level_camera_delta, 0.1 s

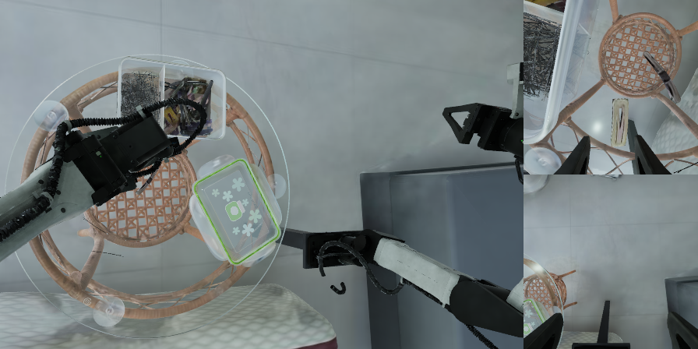R 648 485 127, 0 88 47, 100 0 -1, 94. L 79 750 46, 22 97 11, 29 4 -96, 41. Camera 898, 44 90 3, 90 -44 0

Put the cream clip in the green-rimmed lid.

R500500500 L501513491495502498502
